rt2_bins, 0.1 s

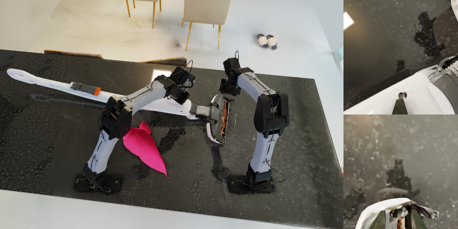R 461 -280 92, 35 -9 -93, -22 -97 1, 30. L 407 -38 111, 36 -34 -87, -69 -73 0, 0. Camera -198 28 989, 50 -1 -87, 0 -100 1

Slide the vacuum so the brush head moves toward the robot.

0 132 127 118 128 128 128 255 128 128 128 128 128 128 255
